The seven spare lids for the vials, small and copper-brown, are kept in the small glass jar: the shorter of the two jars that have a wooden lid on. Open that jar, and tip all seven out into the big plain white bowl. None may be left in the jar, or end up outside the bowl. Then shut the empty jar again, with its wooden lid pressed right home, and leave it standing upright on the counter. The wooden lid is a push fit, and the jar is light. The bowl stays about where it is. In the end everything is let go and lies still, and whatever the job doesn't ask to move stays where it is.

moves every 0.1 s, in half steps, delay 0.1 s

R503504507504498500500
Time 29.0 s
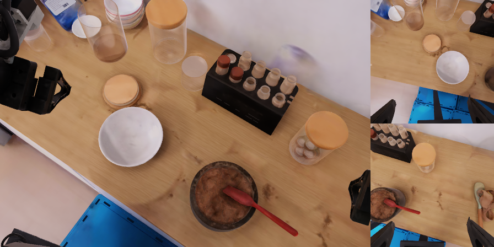C565 R570604274513588546596501470092 L444603318518587546594499466092

R505508513509494501500
R512520528520488502500
R514528538532480504500
R512540545542470506500
R507548547548462506500
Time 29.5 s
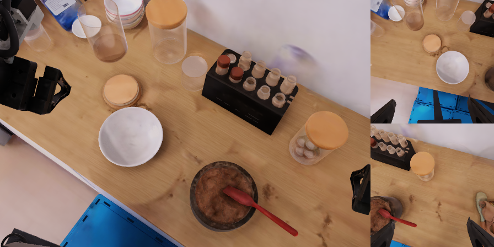C565 R575609280512582556597503474092 L444603318518587546594499466092

R501556548551458509500
R494558544551454509500
R491558541554452510500
R490558539556452509500
R488566538553452512500
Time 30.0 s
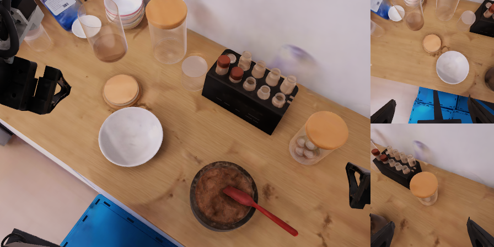C565 R582624290499558582600507496092 L444603318518587546594499466092

R486574534550452516500
R484574529550452516500
R484574524550452516500
R479574517547454519500
R475574513541456524500
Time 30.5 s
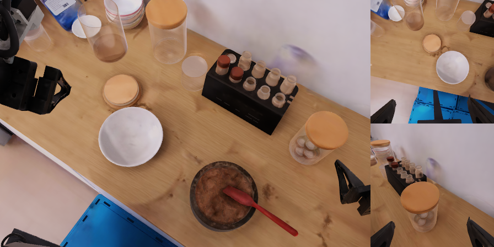C565 R586640301477523594597498525092 L444603318518587546594499466092

R473574507525462529500
R474578505510468535500
R476566506500478530500
R479558513490486528500
R490528517494492516500
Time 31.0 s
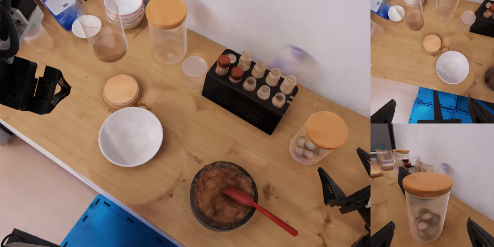C565 R583656303460502592592498540092 L444603318518587546594499466092

R493510520500494504500
R498502516
R501500513
R503496512
R503496512
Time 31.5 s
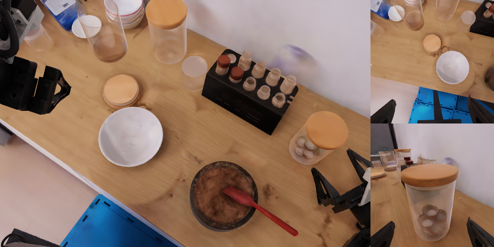C565 R581659304458502591591503542092 L444603318518587546594499466092

R503494512
R502494510
R504494509
R504494509
R504494509
R504494509
R504494509
R501498508
R500500506
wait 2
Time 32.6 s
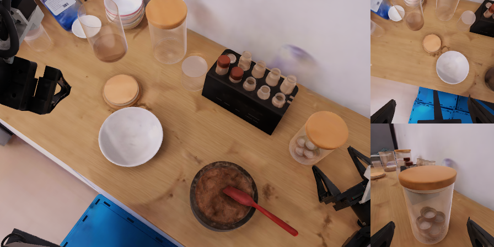C565 R582659305457501590590502543092 L444603318518587546594499466092

hold
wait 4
R496500502
R495500504
R488502514
R484504520502500499500
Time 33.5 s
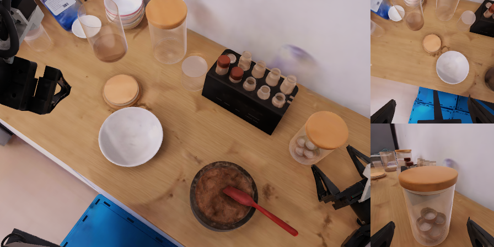C565 R581659306456501590590502544092 L444603318518587546594499466092

R483504531504500498500
R484504539
R486504543
R487502542
R491504534499506503500
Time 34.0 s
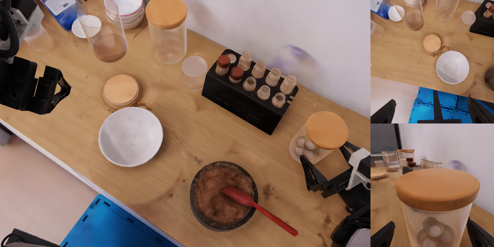C565 R576659313453500588588500547092 L444603318518587546594499466092

R495504528499506503500
R498504520497506503500
R500502515498506501500
R504502509
R506500504
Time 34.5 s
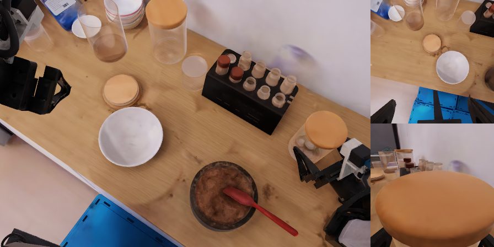C565 R573660317454500589589501546092 L444603318518587546594499466092

R506500504500504500460
R505500502500504500460
R504500500498502501460
R504500500498502501460
R503500501500502500460
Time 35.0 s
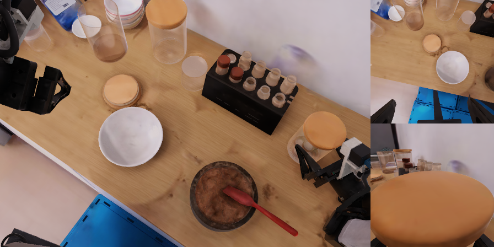C565 R574660318455500589589501545082 L444603318518587546594499466092

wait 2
R500484496
R497468493
R498446486
R500426478
R500410474507502495490
R494404470508500492490
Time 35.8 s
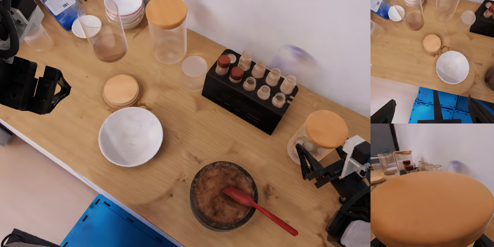C565 R573656317455502589589505545082 L444603318518587546594499466092

R498426479508502492490
R501446487508502492490
R502468490506502493490
R504474490504502494490
R504472490508502492490
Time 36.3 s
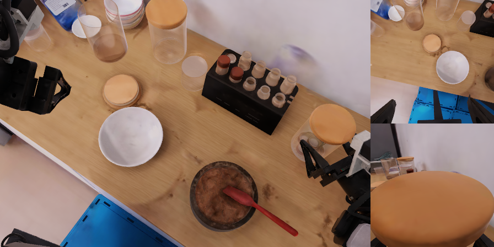C565 R572649316455502589589505545082 L444603318518587546594499466092

R502468490508502492490
R504468490510502492490
R504470490508502492490
R502470490508502492490
R502472490508502492490
